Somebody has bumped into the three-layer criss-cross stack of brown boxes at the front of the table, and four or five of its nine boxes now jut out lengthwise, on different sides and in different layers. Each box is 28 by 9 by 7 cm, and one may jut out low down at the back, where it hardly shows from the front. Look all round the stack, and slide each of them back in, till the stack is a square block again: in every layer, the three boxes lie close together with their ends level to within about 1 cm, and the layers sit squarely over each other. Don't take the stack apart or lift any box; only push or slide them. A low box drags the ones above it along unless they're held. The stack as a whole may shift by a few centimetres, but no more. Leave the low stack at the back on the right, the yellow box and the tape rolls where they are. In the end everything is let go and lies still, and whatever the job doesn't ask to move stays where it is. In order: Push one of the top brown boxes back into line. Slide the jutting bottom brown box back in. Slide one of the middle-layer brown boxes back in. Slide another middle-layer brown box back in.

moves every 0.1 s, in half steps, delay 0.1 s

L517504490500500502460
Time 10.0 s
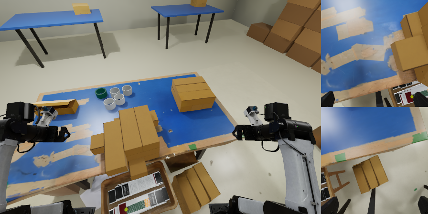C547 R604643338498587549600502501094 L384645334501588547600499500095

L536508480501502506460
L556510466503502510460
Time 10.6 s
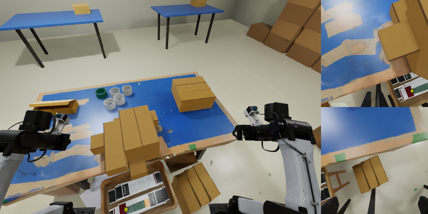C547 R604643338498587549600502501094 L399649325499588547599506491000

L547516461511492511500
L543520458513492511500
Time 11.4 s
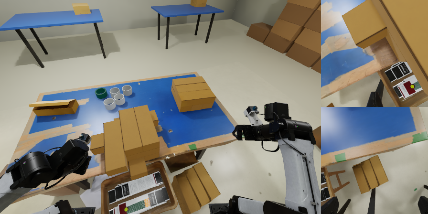C547 R604643338498587549600502501094 L421659309496584554596518479000

L526526461521490510500
L526528463523490511500
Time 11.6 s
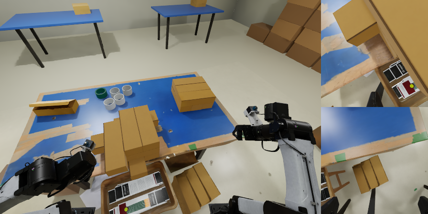C547 R604643338498587549600502501094 L425661305497582558595520477000

L530530465525492511500
L532530467527492511500
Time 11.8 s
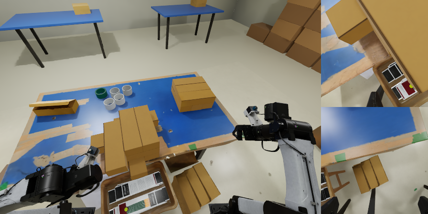C547 R604643338498587549600502501094 L430665301496579561594524475000

L534526470531494509500
L537524474533494510500
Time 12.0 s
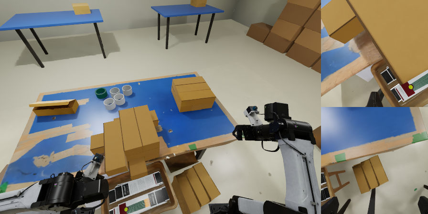C547 R604643338498587549600502501094 L435668297495576565593527474000

L540522480535494510500
L543516491539494510500
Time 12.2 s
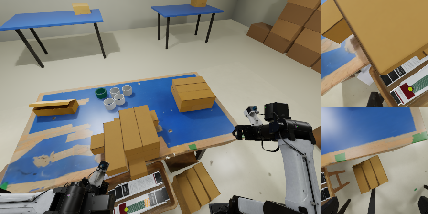C547 R604643338498587549600502501094 L440672293494572569592531475000

L542512499541494511500
L532502506535496508500
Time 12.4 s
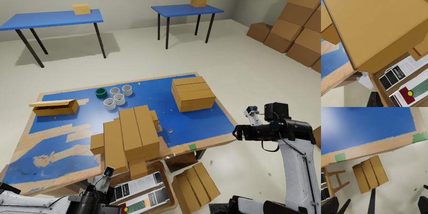C547 R604643338498587549600502501094 L444675292491566574591536478000

L527494515536498506500
L524488521534498506500
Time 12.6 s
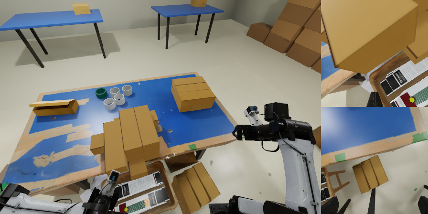C547 R604643338498587549600502501094 L447677292489560579590540482000

L526488521533500508500
L526486519529502507500
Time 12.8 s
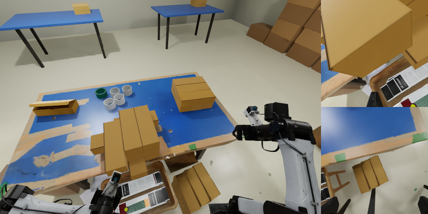C547 R604643338498587549600502501094 L448678293487556582589542485000

L521482514526502505500
L514478518524502505500
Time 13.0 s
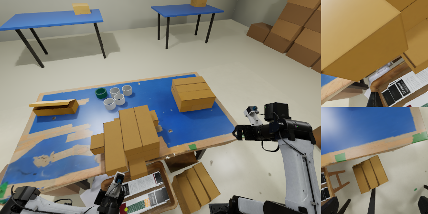C547 R604643338498587549600502501094 L450679294487552584589544487000

L510480519521502506500
L506482523521502508500
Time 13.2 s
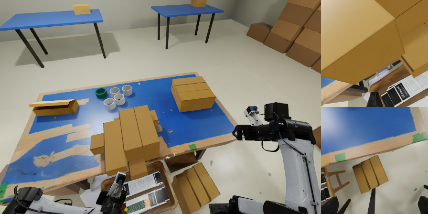C547 R604643338498587549600502501094 L451679295487550586589544488000

L505482525521502510500
L504482523519502510500
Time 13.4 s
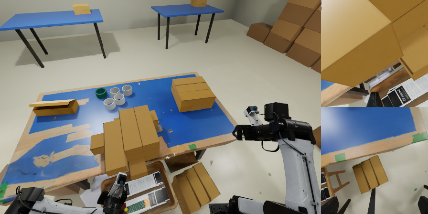C547 R604643338498587549600502501094 L452679295487547587589545489000

L502484520517502510500
L500482514513502508500
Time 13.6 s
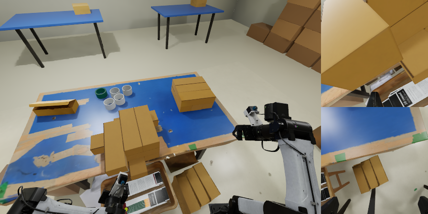C547 R604643338498587549600502501094 L453679296486545588588546490000

L499482512511502507500
L497484510509502507500
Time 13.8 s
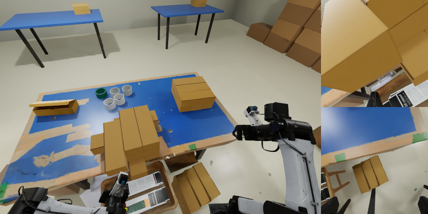C547 R604643338498587549600502501094 L453679297487544589588546490000

L497484510509502507500
L495486508507500507500
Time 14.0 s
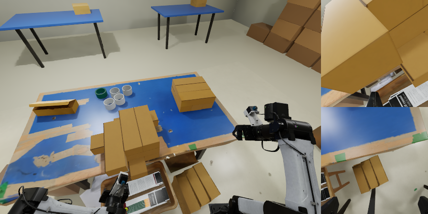C547 R604643338498587549600502501094 L453678297487543590588546491000

L495488506505500507500
L496492502
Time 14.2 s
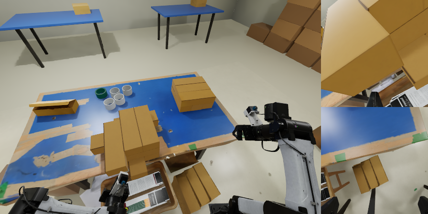C547 R604643338498587549600502501094 L453677298486541590587548492000

L498494500
L498498500
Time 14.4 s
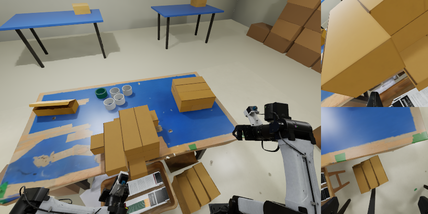C547 R604643338498587549600502501094 L452677298486540591587549492000

hold
hold
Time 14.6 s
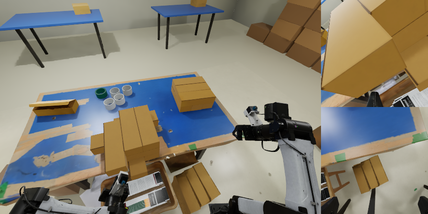C547 R604643338498587549600502501094 L452676298486540591587549492000

hold
L494502517506498503500
L488500535513496508500
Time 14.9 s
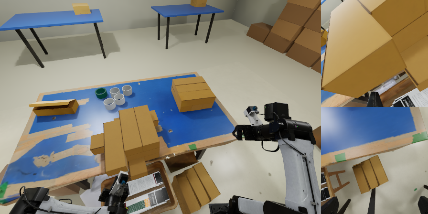C547 R604643338498587549600502501094 L452676298486539591587549492000

L485500549519496510500
L484504555523496513500
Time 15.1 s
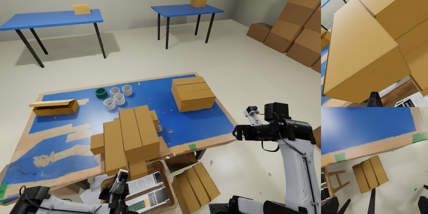C547 R604643338498587549600502501094 L451676302482535592586551497000

L486504555521496512500
L488504557519496510500
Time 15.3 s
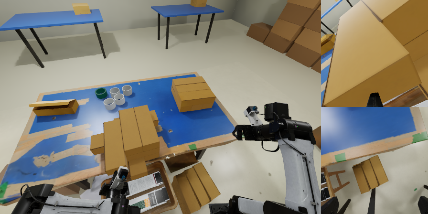C547 R604643338498587549600502501094 L449676306480530593584554501000

L487502559517494510500
L487502559517492508500
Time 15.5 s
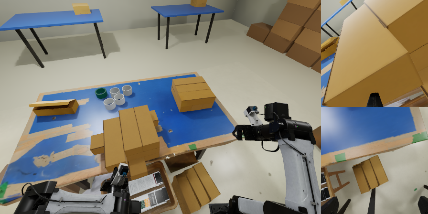C547 R604643338498587549600502501094 L448676312476524594583555507000

L490504557515492508500
L490506557515490508500
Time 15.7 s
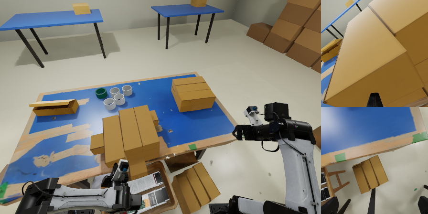C547 R604643338498587549600502501094 L447676316473521594582556511000

L491506547511492507500
L494506538509494507500
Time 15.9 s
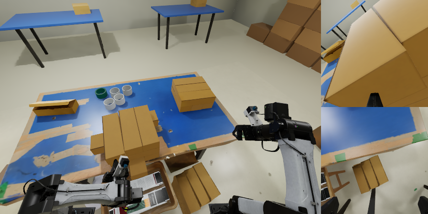C547 R604643338498587549600502501094 L445676320469518593580557516000

L500504522506498503500
L501504512
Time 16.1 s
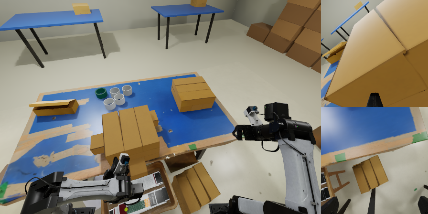C547 R604643338498587549600502501094 L445676322468516593579558517000

L508506485498506500500
L512506463494510497500
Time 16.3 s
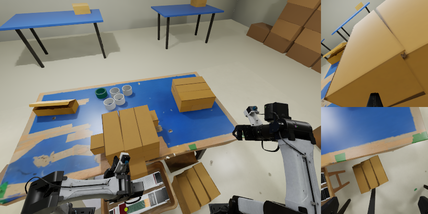C547 R604643338498587549600502501094 L445676322468516593579558517000

L524516446491514491500
L533528437487516487500
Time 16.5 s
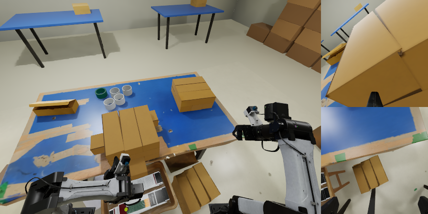C547 R604643338498587549600502501094 L448676319473516595580558513000

L539544442486510480500
L544556451487506476500
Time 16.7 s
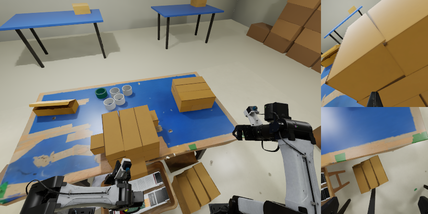C547 R604643338498587549600502501094 L451677314478519596583555508000

L549564455487504474500
L553566458489502471500
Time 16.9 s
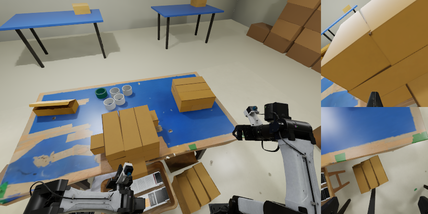C547 R604643338498587549600502501094 L455681311481521596585553505000

L557566458490502467500
L559568460490502465500
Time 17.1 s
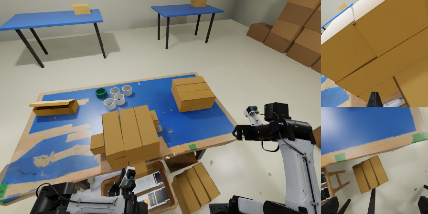C547 R604643338498587549600502501094 L459685308484523596588548503000

L559568462490502465500
L560570464490502465500
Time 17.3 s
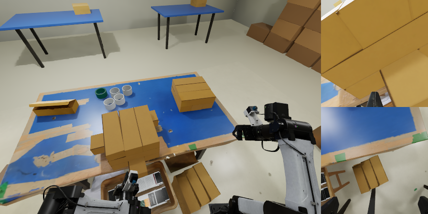C547 R604643338498587549600502501094 L463690305487525596590543501000

L562572469490500463500
L560576470490498463500
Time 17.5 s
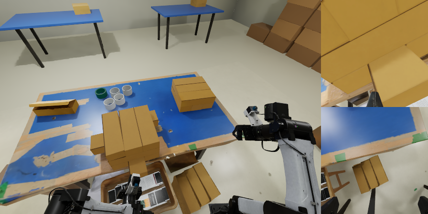C547 R604643338498587549600502501094 L468694303490527596593536499000

L556580484492496463500
L553582496494494461500
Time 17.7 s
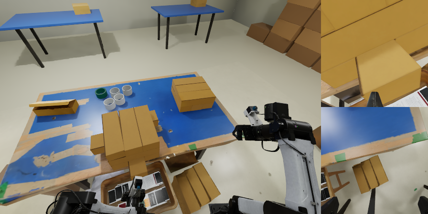C547 R604643338498587549600502501094 L473701302492528596596528500000

L534566518498490466500
L520548534500488468500
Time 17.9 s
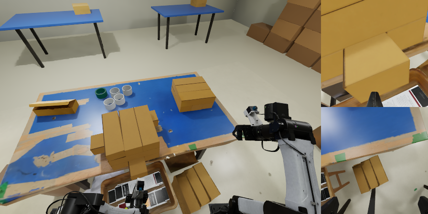C547 R604643338498587549600502501094 L475705302493529596597524500000

L503526549501484472500
L494514554504484478500
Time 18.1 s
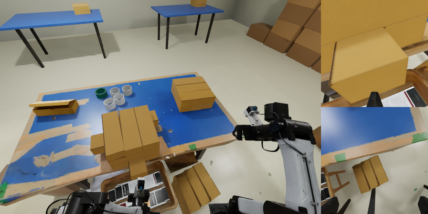C547 R604643338498587549600502501094 L476707306490530595599516505000

L486508551508486487500
L484506551509488491500
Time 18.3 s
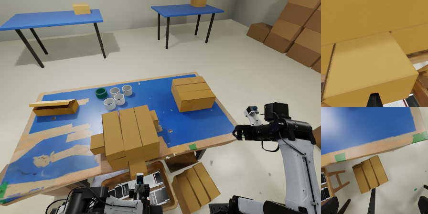C547 R604643338498587549600502501094 L476708309488530595599511509000

L477506560511486495500
L470506569511482495500
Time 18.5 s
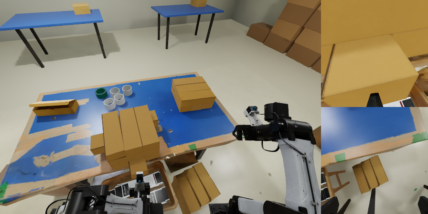C547 R604643338498587549600502501094 L475708312486529595599508512000

L468506571508482497500
L471506565508484499500
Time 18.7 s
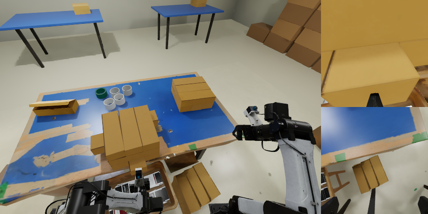C547 R604643338498587549600502501094 L473707318482527594598505517000

L477506548506490501500
L481506540506492503500
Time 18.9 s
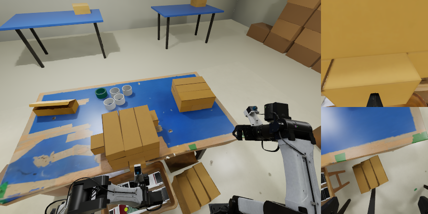C547 R604643338498587549600502501094 L472707322479527594598504521000

L484506536506492503500
L484504536504492502500
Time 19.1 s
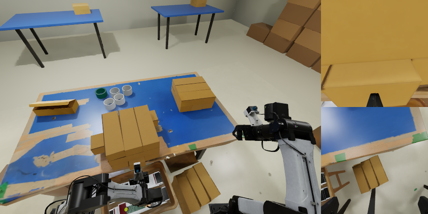C547 R604643338498587549600502501094 L471708324477526594597504523000

L484504534504492502500
L487504529504494500500
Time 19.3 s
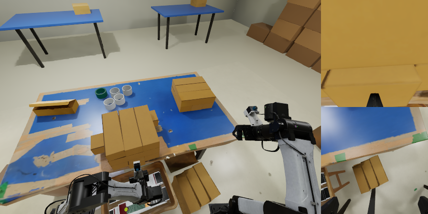C547 R604643338498587549600502501094 L470708325476526594597504524000

L489506527502494500500
L489506527502494500500
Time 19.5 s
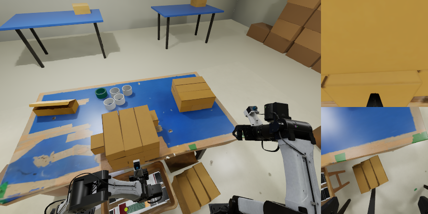C547 R604643338498587549600502501094 L470707326475525593597504525000

L487506529502492500500
L489506527502494500500
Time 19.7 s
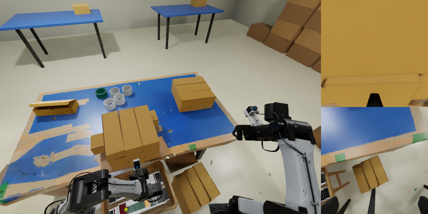C547 R604643338498587549600502501094 L470707328474525593597504526000

L492504521
L494504517
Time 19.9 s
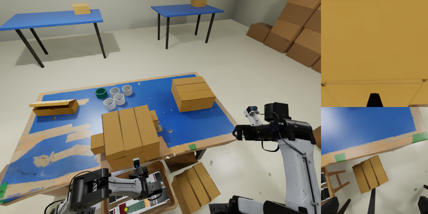C547 R604643338498587549600502501094 L469708329473525593596504527000

L494504513
L494504513
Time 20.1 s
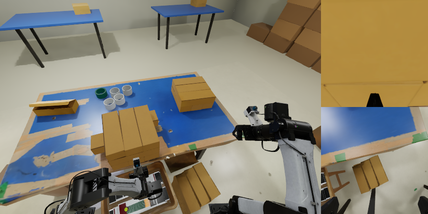C547 R604643338498587549600502501094 L469708329473525593596504527000

L495504511
L495504511
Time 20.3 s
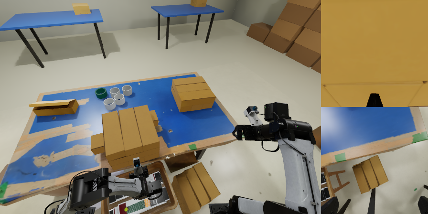C547 R604643338498587549600502501094 L469708329473525593596504527000

L493504509
L493504507
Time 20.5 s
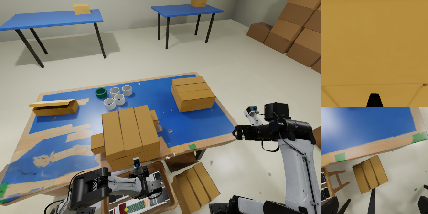C547 R604643338498587549600502501094 L469708330473525593596503528000

L494504503
L496504500
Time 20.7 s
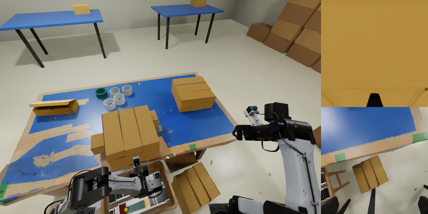C547 R604643338498587549600502501094 L469708331472524593596502528000

L496504498
L496504498
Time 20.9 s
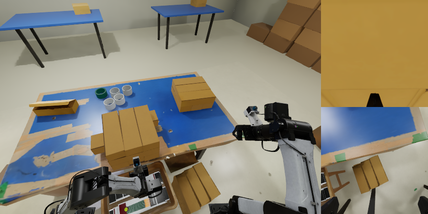C547 R604643338498587549600502501094 L469708331472524593596503528000

L496504498
L496504498
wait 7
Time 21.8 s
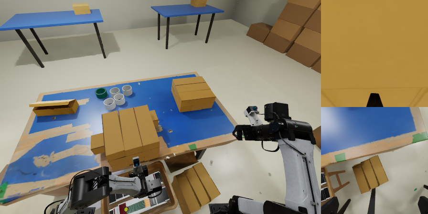C547 R604643338498587549600502501094 L468708330472524593596504528000

hold
R489502511506490499500 L510502485498504500500
